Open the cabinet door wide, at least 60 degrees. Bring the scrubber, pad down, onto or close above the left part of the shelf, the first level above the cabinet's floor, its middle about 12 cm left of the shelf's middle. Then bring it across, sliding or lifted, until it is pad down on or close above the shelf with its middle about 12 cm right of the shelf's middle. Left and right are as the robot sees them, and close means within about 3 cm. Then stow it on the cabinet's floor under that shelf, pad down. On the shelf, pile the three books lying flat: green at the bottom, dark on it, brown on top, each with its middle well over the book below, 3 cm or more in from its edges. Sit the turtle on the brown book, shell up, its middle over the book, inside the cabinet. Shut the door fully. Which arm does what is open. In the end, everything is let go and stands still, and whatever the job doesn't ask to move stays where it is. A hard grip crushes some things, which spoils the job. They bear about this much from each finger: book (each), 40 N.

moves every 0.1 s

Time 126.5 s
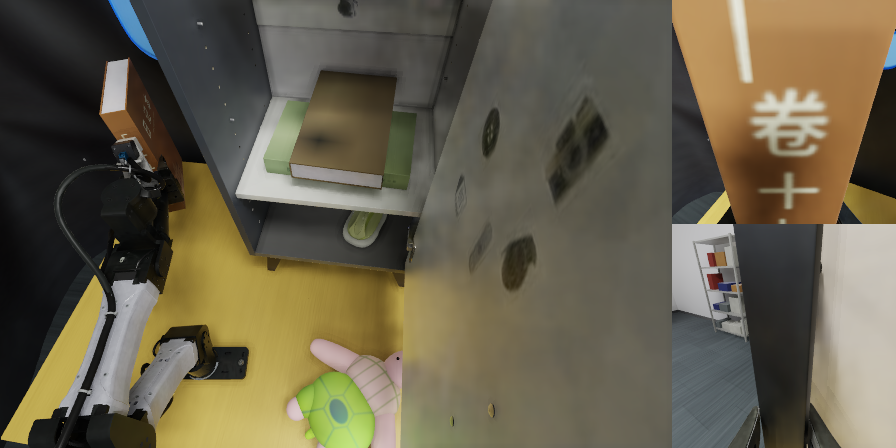C557 R533586252411502455455502589028 L403627371471504596596503529041

R500503498 L521457470509509502500
R500503498 L520458469510509502500
R500503498 L520459465509509502500
R500503498 L521458460508510502500
R500503498 L517459466509509501500
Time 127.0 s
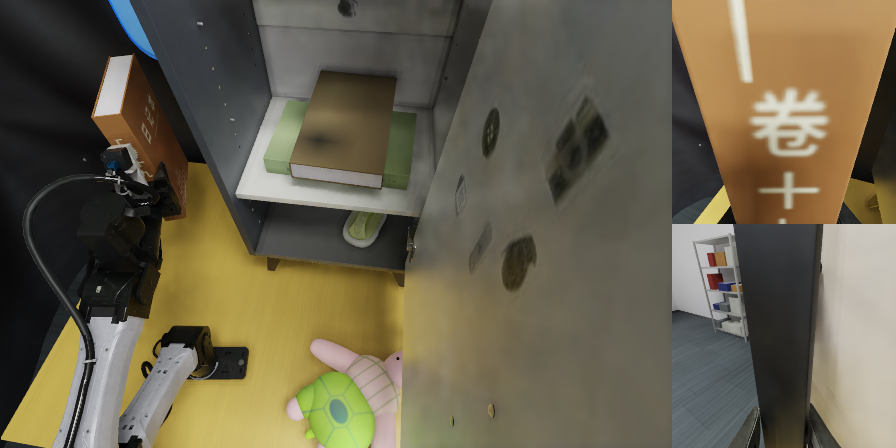C557 R533586252411502455455502589028 L410618359481502598598503519041

R500503498 L515458464510509501500
R500503498 L516463462509510501500
R500503498 L518462457509511501500
R500503498 L515463463510510501500
R500503498 L510464461510509501500
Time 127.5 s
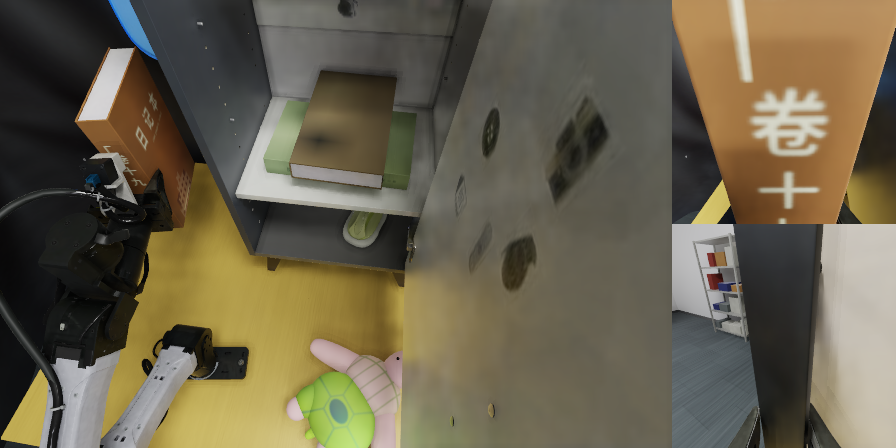C557 R533586252411502455455502589028 L416609347492499600600504508041

R500503498 L507467458508509501500
R500503498 L509465453508511500500
R500503498 L510465460510511500500
R500503498 L508467459510513500500
R500503498 L506471457507514501500
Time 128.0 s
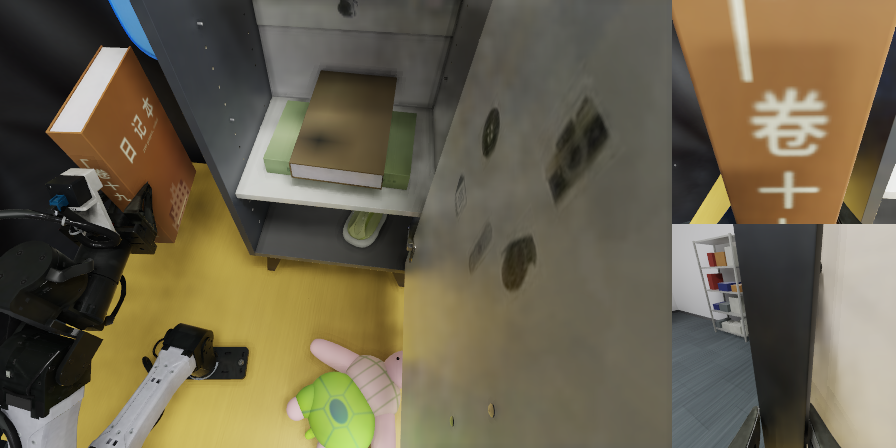C557 R533586252411502455455502589028 L420602334506499600600505494041

R500503498 L502470452507514501500
R500503498 L496470459509508499500
R500503498 L497471459509512500500
R500503498 L501475457506517501500
R500503498 L502476460506518501500
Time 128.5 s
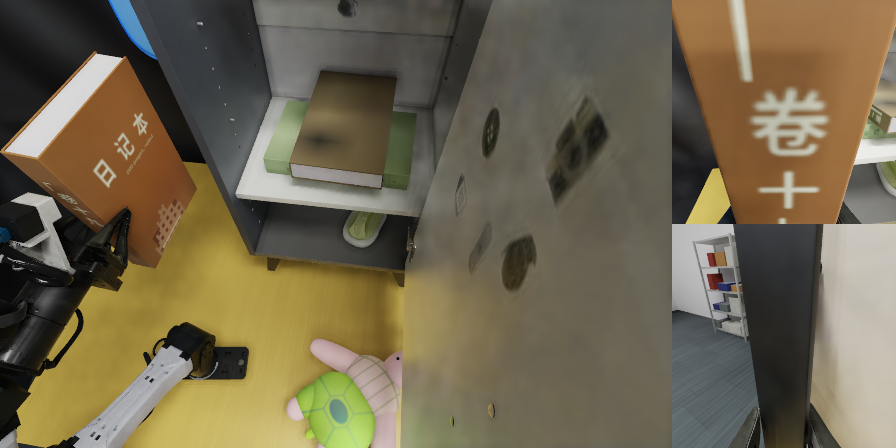C557 R533586252411502455455502589028 L420595318523497597597507477041

R500503498 L506473464507520501500
R500503498 L512475469505524503500
R500503498 L521473477503527505500
R500503498 L527471484503529505500
R500503498 L536469494503529506500
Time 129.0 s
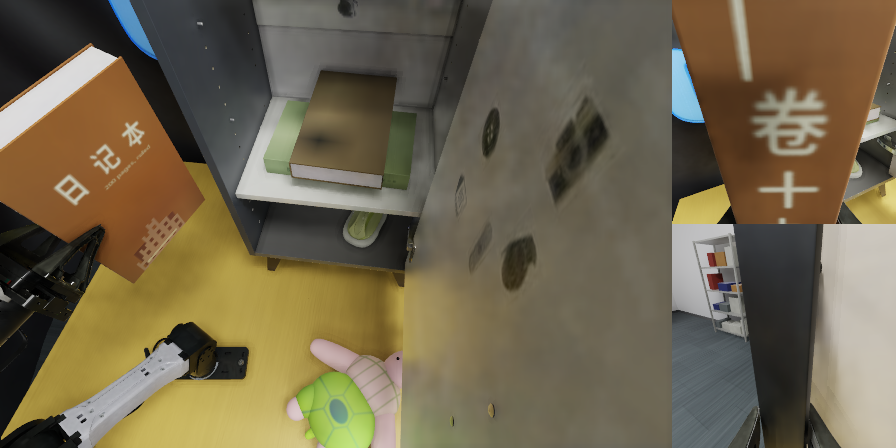C557 R533586252411502455455502589028 L425584308551496586586511450041

R500503498 L541468500504529507500
R500502498 L549465509506528508500
R500503498 L554463515509527510500
R500503498 L550467516510520509500
R500503498 L542472515511513508500
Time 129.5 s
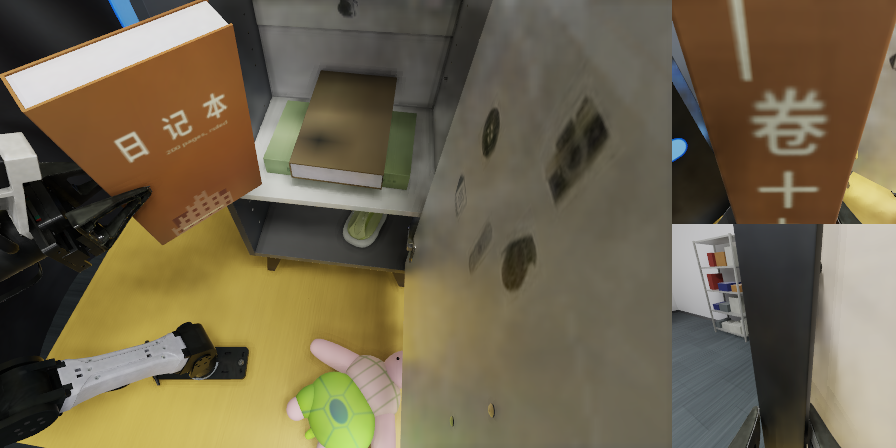C557 R533586252411502455455502589028 L446572315577502563561523425041

R500503498 L533475513512507506500
R500503498 L520477507511505502500
R500503498 L520479507512502503500
R500503498 L524481509512500504500
R500503498 L530479512513499505500
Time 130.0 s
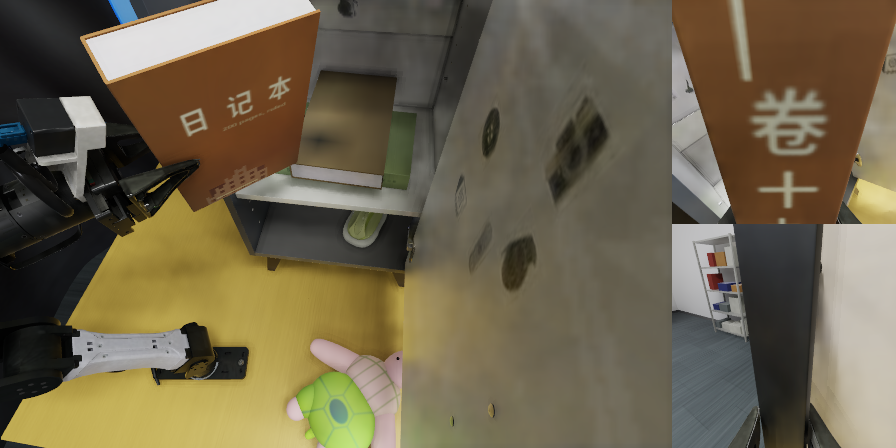C557 R533586252411502455455502589028 L461566319584503555550537422041

R500503498 L522485512510496505500
R500503498 L520489516511491507500
R500503498 L522489512513491507500
R500503498 L521488511513491507500
R500503498 L523491515514488509500
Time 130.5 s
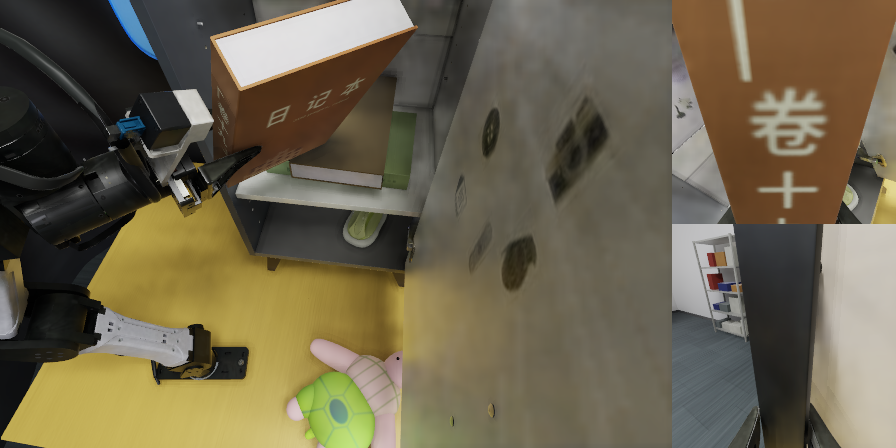C557 R533586252411502455455502589028 L476566324579509560547554430041

R500503498 L525493516515486511500
R500503498 L514492511512489508500
R500503498 L509494513512487509500
R500503498 L509494515512486510500
R500503498 L506494517513485511500
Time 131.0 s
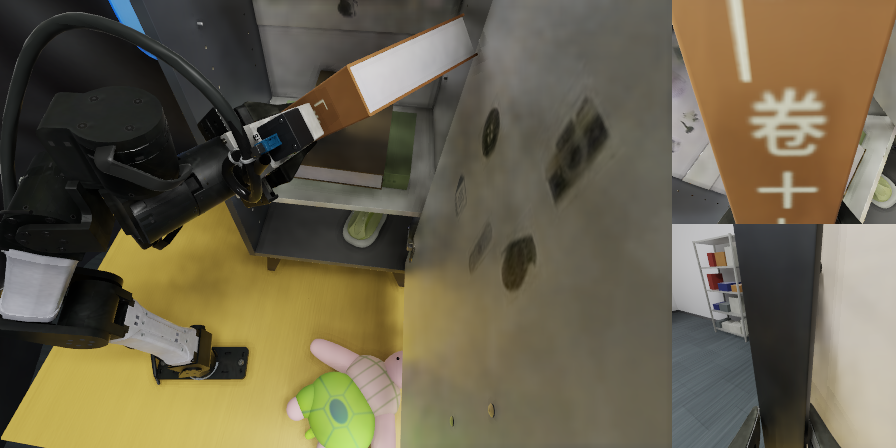C557 R533586252411502455455502589028 L489568331567514573543573446040

R500503498 L508498519513484514500
R500503498 L508503520513486517500
R500503498 L507507521512486519500
R500503498 L500506522511488520500
R500503498 L498506524510490521500
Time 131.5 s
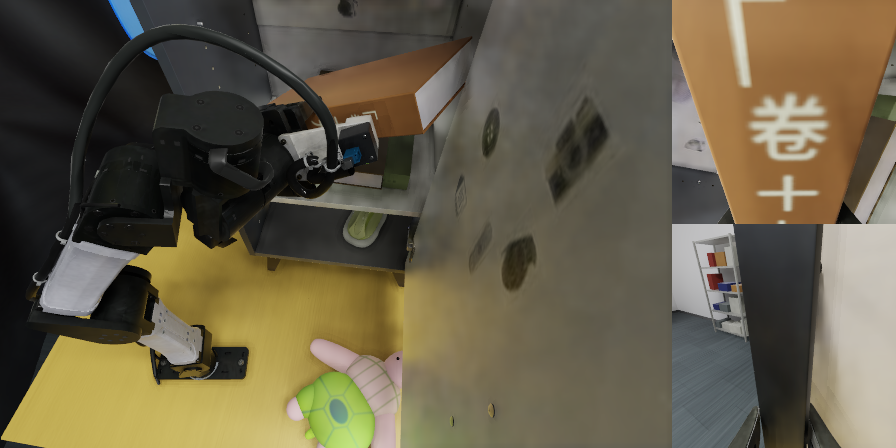C557 R533586252411502455455502589028 L495573339549518585529589464041

R500503498 L497507526510492522500
R500503498 L496506526509493522500
R500503498 L493504527509496523500
R500503498 L493502528508498523500
R500503498 L493502533507501520500
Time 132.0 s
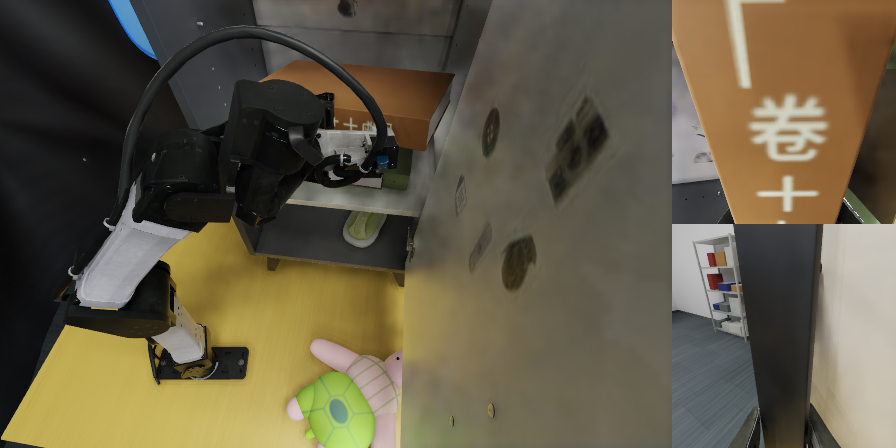C557 R533586252411502455455502589028 L496579351536526590499596473040

R500503498 L496502536505504516500
R500503498 L497499525504505510500
R500503498 L503506525502505507500
R500503498 L508511527501505503500
R500503498 L506514529500503502500
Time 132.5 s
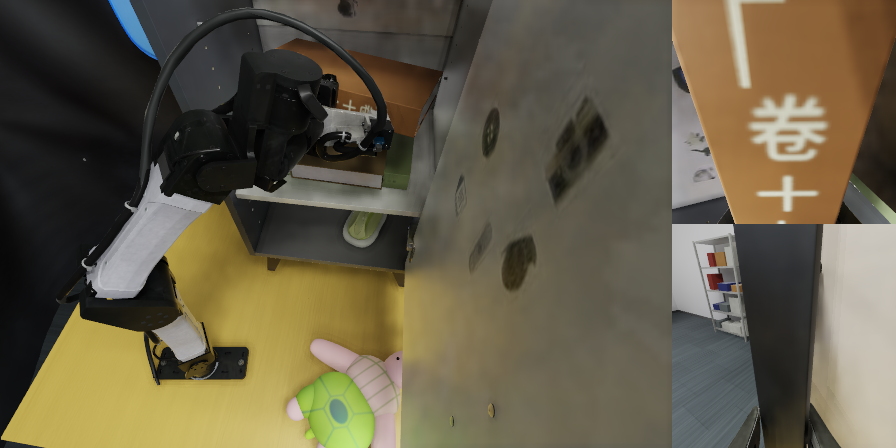C557 R533586252411502455455502589028 L496582365534527590487596476040

R500503498 L502517520500503501500
R500503498 L500514511501503499500
R500503498 L496513505500503499500
R500503498 L491501499501502497500
R500503498 L487494497502501495500
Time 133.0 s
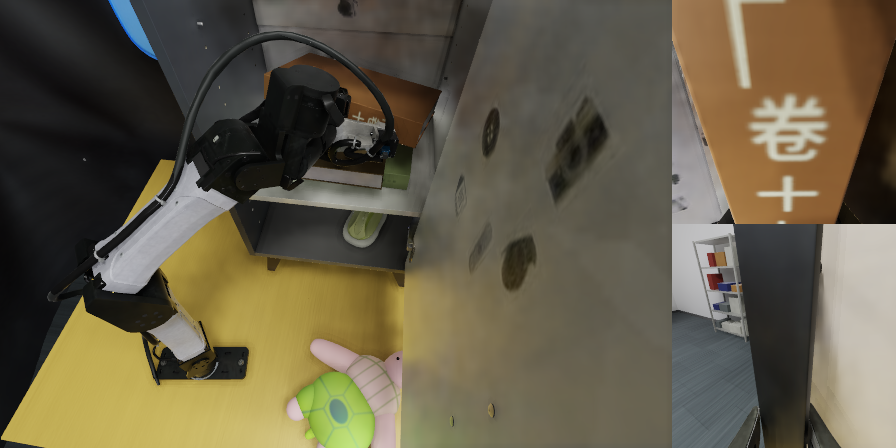C557 R533586252411502455455502589028 L499592371534530589483595474040

R500503498 L487496496502501495500
R500503498 L488498497502501496500
R500503498 L488499498502500497500
R500503498 L489501498
R500503498 L490503499
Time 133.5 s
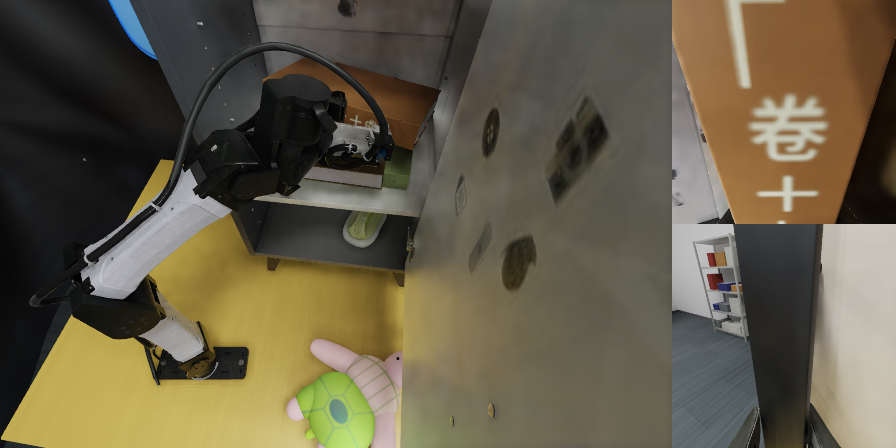C557 R533586252411502455455502589028 L499594371536528589487596476040

R500503498 L490504499
R500503498 L490503499
R500503498 L491502499
R500503498 L491501499
R500503498 L491501499
R500503498 L491502499
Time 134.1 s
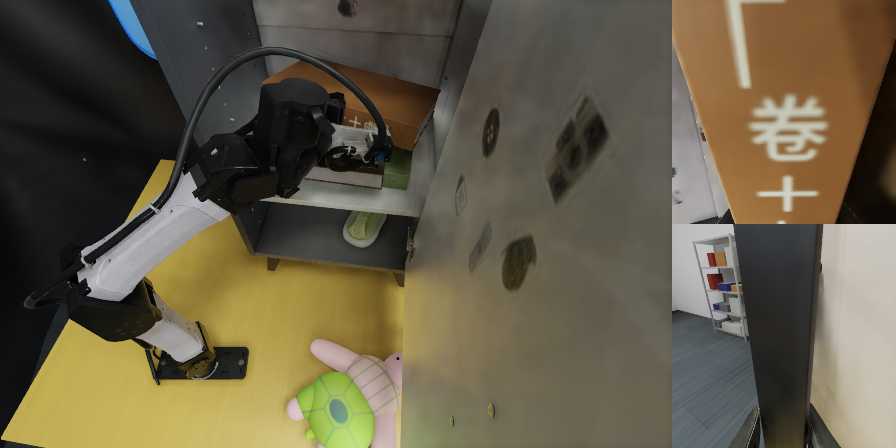C557 R533586252411502455455502589028 L498594370536526589488596476040

R500503498 L491502499
R500503498 L492501500
R500503498 L495501501
R500503498 L497501501
R500503498 L498501501
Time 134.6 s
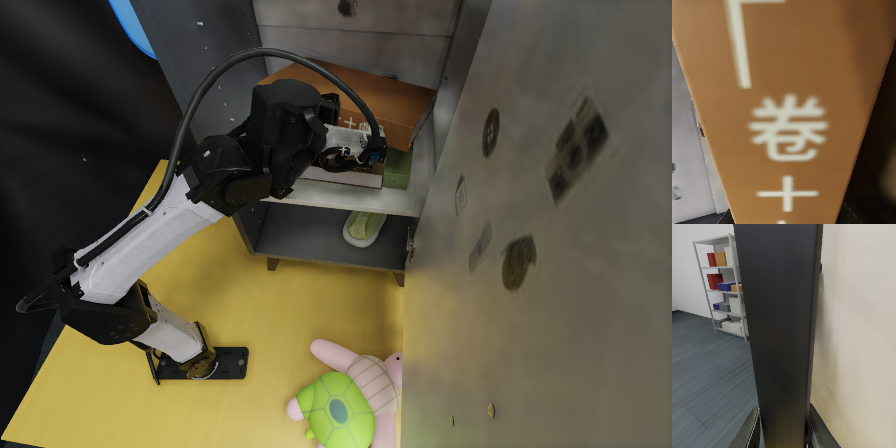C557 R533586252411502455455502589028 L496594370537527589488596476040

R500503498
R500503498
R500503498
R500503498 L500501501500500501532
R500503498 L500501501500500501532
R500503498 L501498500500500499516
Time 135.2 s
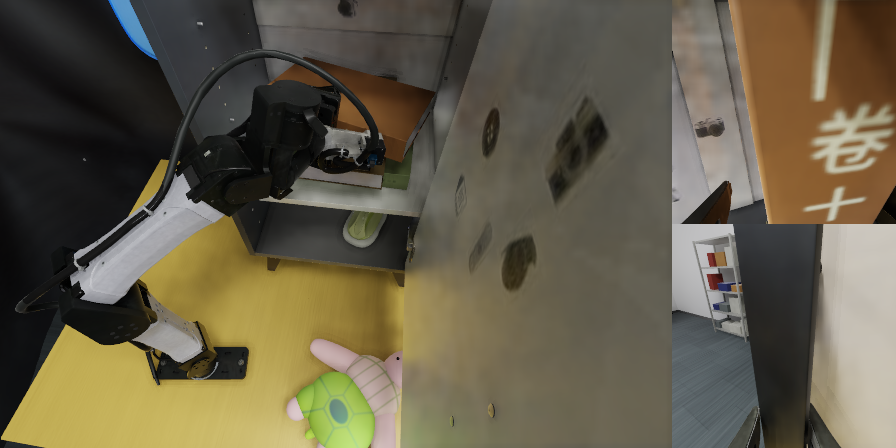C557 R533586252411502455455502589028 L496595371535528589485596476071

R500503498 L502496499
R500503498 L502496499
R500503498 L501496499
R500503498 L502494499501500497500
R500503498 L503491500501500496500
R500503498 L503491500499500497500
R500503498 L504493500497500498500
R500503498 L504494501495500499500
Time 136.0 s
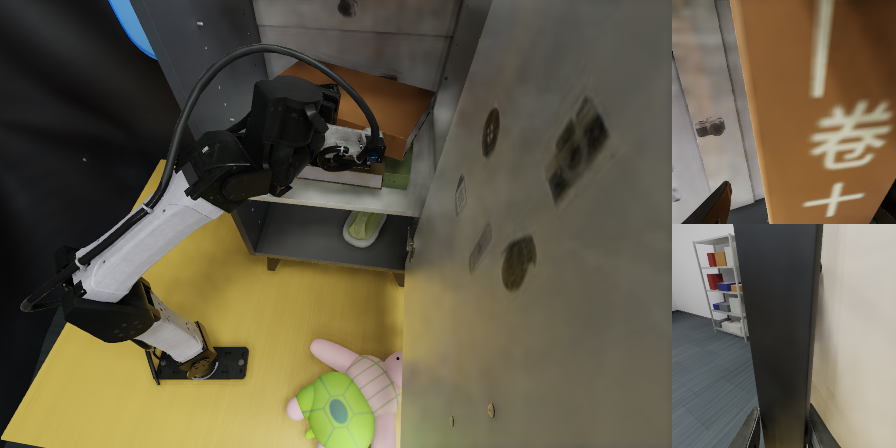C557 R533586252411502455455502589028 L495595371534530589484595474071

R500503498 L504496501495500499500
R500503498 L504496501495501498500
R500503498 L504496501495501497500
R500503498 L504497500494501497500
R500503498 L504497499494501497500
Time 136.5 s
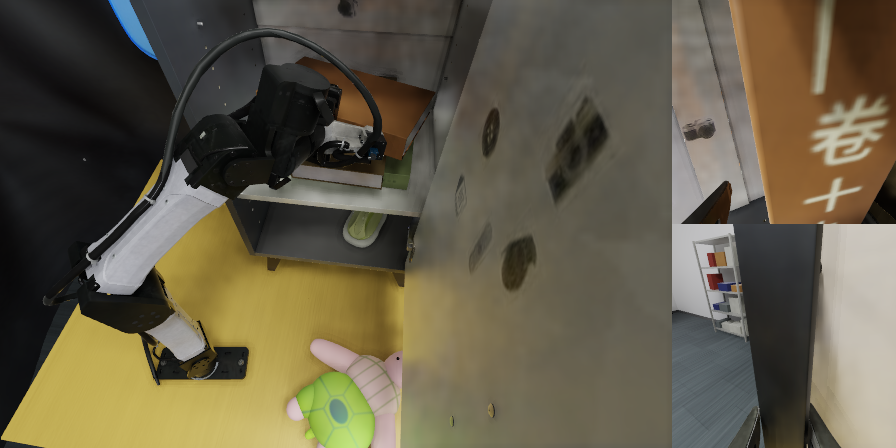C557 R533586252411502455455502589028 L495595370532538587480592467071

R500503498 L502500496494501498500
R500503498 L499502494494501499500
R500503498 L496499487496501498500
R500503498 L496495481497501496500
R500503498 L491492472498501495500
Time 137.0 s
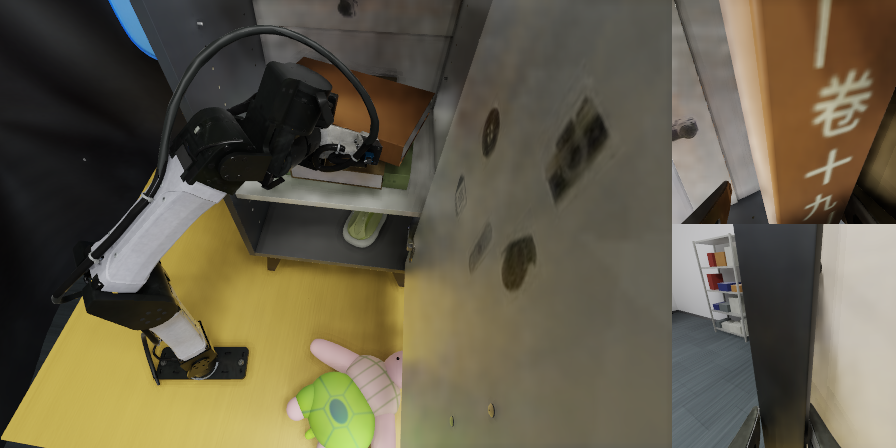C557 R533586252411502455455502589028 L493598368530545584477589460071

R500503498 L485487464500501495500
R500503498 L482492458498503493500
R500503498 L482504458495505494500
R500503498 L489514467493505496500
R500503498 L498526471490506497500
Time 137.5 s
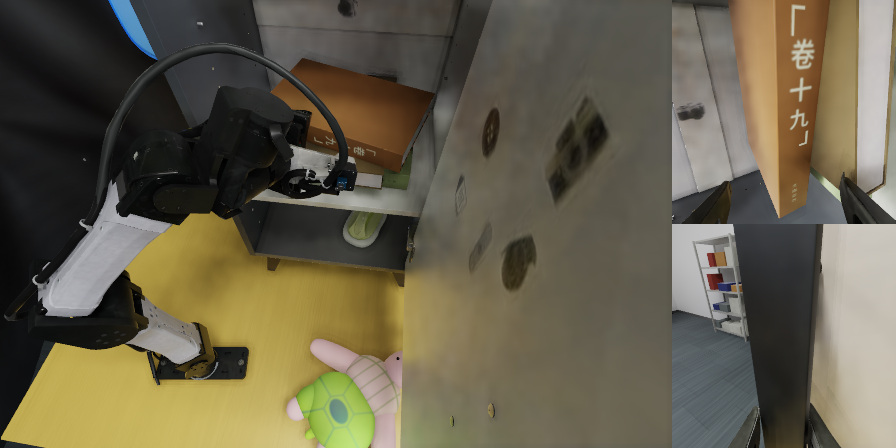C557 R533586252411502455455502589028 L485596353536545582481590460071

R500503498 L505535471487508496500
R500503498 L507541468485510495500
R500503498 L508529474488508495500
R500503498 L509528475488508494500
R500503498 L510534474487509493500
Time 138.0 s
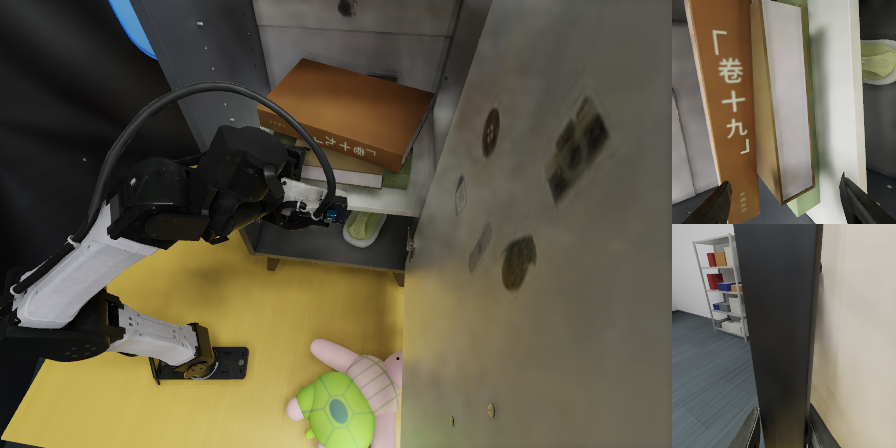C557 R533586252411502455455502589028 L485608345543553573481585450071

R500503498 L510543470485510494500
R500503498 L509532475487509495500
R500503498 L511532475487509494500
R500503498 L512537475486509494500
R500503498 L511545472483510495500
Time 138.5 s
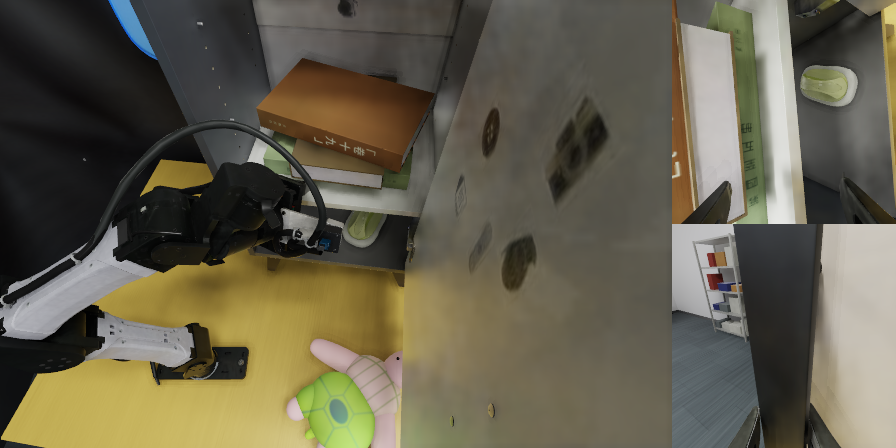C557 R533586252411502455455502589028 L486622338552558562483579441071

R500503498 L511534476486509496500
R500503498 L512534476485509495500
R500503498 L512538476484509494500
R500503498 L511545474482510495500
R500503498 L511546473480511495500
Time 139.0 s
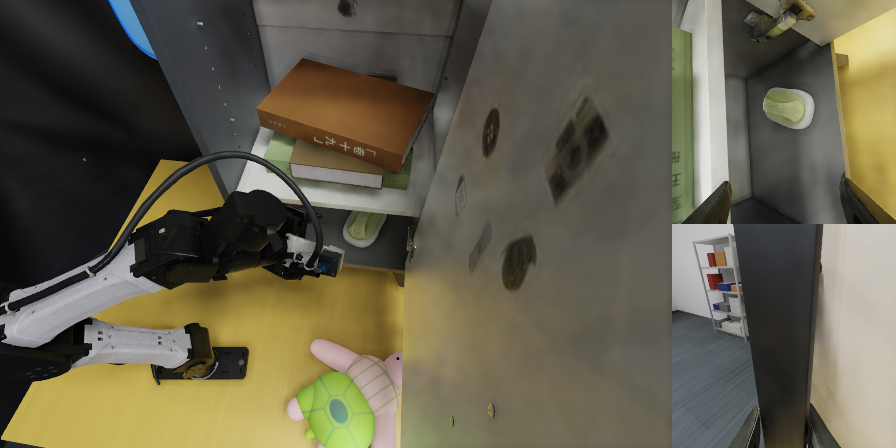C557 R533586252411502455455502589028 L489637331561563548482570431071

R500503498 L511546473479511494500
R500503498 L509543475480510494500
R500503498 L509543473479511494500
R500503498 L510542472477512492500
R500503498 L508532476481510494500
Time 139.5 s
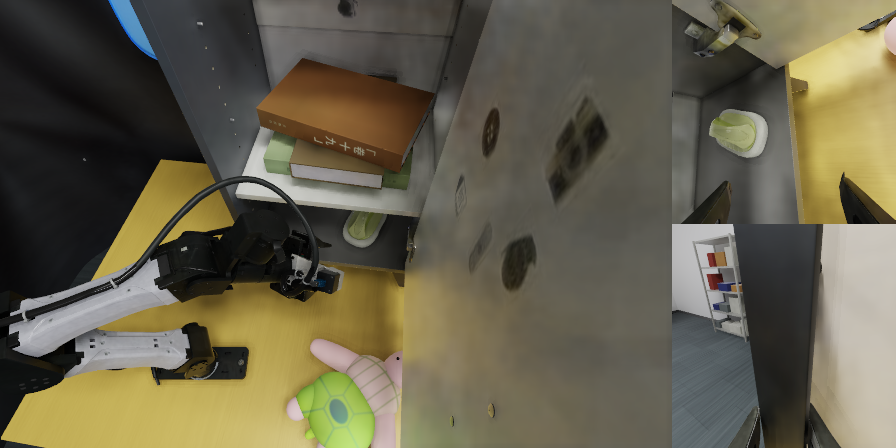C557 R533586252411502455455502589028 L493653325570565528480557420071

R500503498 L507532473479511494500
R500503498 L508533471478513492500
R500503498 L506539468475514491500
R500503498 L504540464474515491500
R500503498 L501539462473516492500
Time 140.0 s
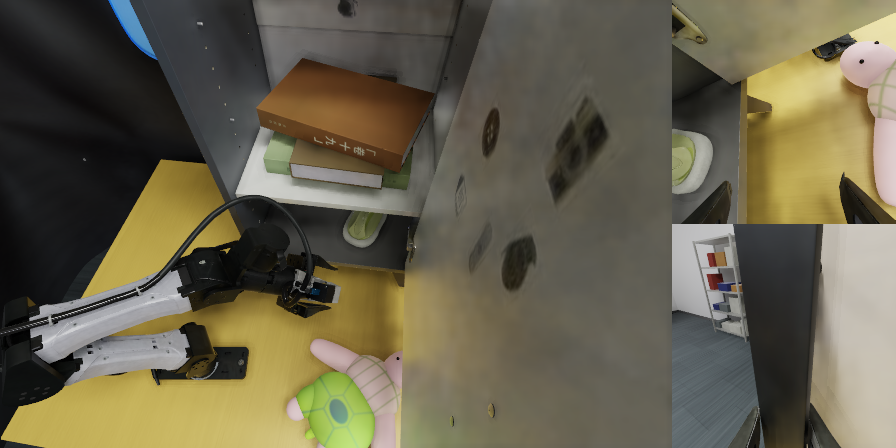C557 R533586252411502455455502589028 L496667318580560506476541412071

R500503498 L498539461473516492500
R500503498 L497528468478513495500
R500503498 L494529467478513496500
R500503498 L494528468478513494500
R500503498 L492527471480512497500
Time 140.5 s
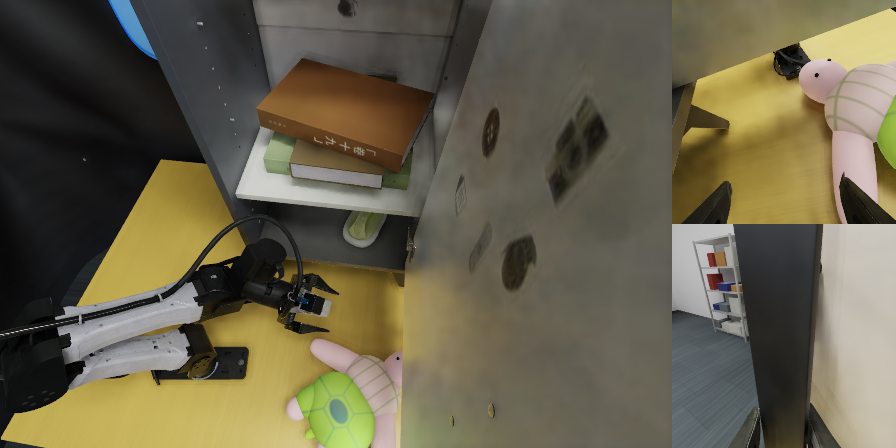C557 R533586252411502455455502589028 L495679310585550484469524408071

R500503498 L490525471480512498500
R500503498 L491519474482511496500
R500503498 L489520474482510498500
R500503498 L491515478485508500500
R500503498 L492511480487508499500
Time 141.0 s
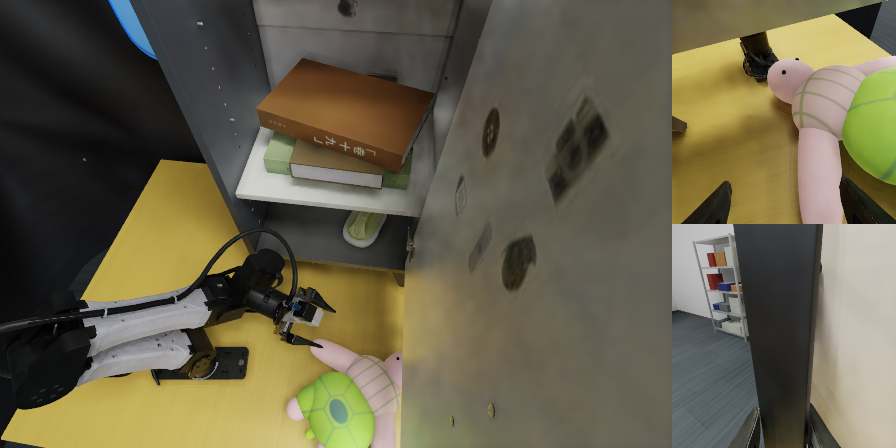C557 R533586252411502455455502589028 L493685304585543470462513408071

R500503498 L492509482488507499500
R500503498 L490511482488507500500
R500503498 L491510483489506499500
R500503498 L492508485490506499500
R500503498 L492509485490506500500
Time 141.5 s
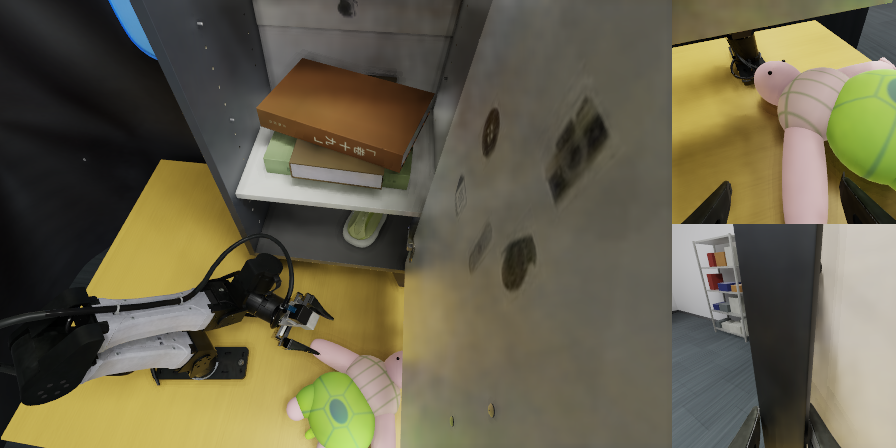C557 R533586252411502455455502589028 L492688300585538464459507409071

R500503498 L492508486490506500500
R500503498 L491507486490505500500
R500503498 L492506487491505501500
R500503498 L494504489493504501500
R500503498 L495503490494504501500
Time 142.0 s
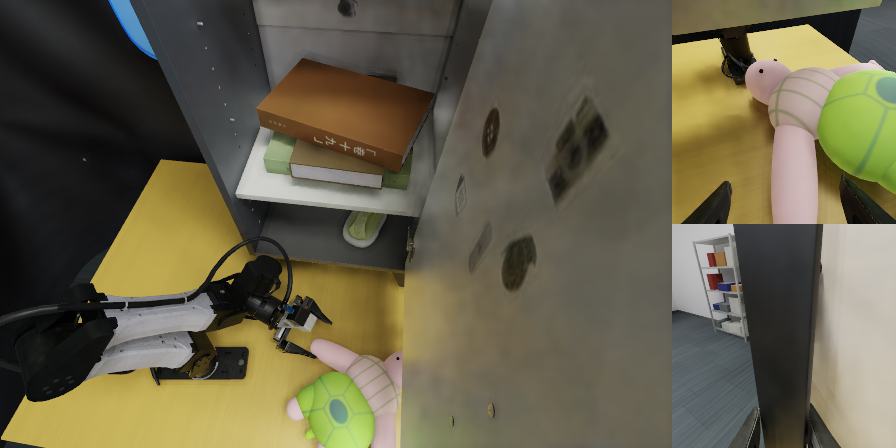C557 R533586252411502455455502589028 L491689299585536461457504410071

R500503498 L495502491494503501500
R500503498 L495502491495503500500
R500503498 L495503491495503501500
R500503498 L496502493496503500500
R500503498 L498501496497502500500
